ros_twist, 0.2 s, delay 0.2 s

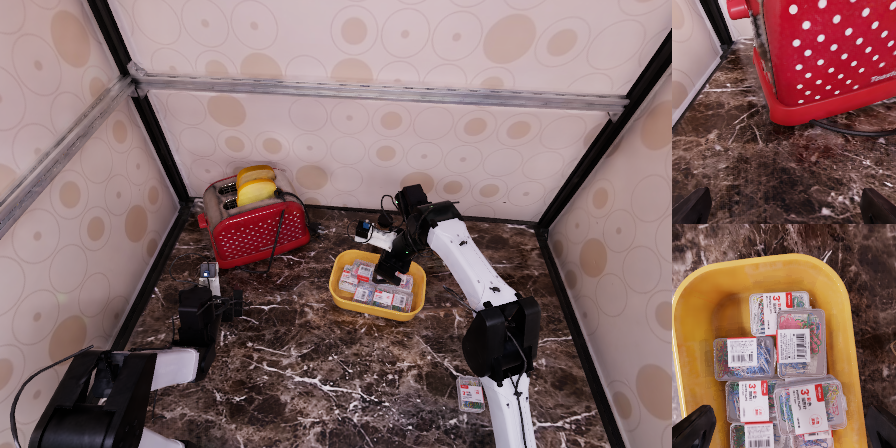R 469 -60 123, 13 40 -91, 96 -27 2, 94. L 382 345 81, 88 21 -43, 17 -98 -13, 94. Camera -44 24 859, 65 4 -76, 8 -100 2

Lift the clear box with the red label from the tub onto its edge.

right_twist: {linear: {x: 0.002, y: -0.002, z: 0.001}, angular: {x: -0.01, y: 0.01, z: 0.00}}
right_gripper: {position: 0.094}
left_twist: {linear: {x: 0.000, y: 0.000, z: 0.000}, angular: {x: 0.00, y: 0.00, z: 0.00}}
left_gripper: {position: 0.094}
